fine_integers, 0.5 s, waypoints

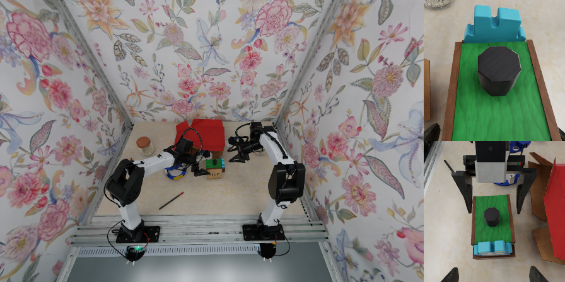R 326 -155 198, -3 79 -62, 100 3 -1, 62. L 321 -34 104, 1 -81 -58, -100 -1 1, 94. Camera -121 -50 881, 63 -1 -78, -2 -100 0
32603,-15457,19837,-16568,-16929,-7919,6186,32052,-3382,10417,16615,-16369,8480,9387

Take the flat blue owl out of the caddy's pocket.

32334,-13205,15981,-16215,-17178,-7792,6174,31924,-3624,10376,16720,-16266,8518,9458
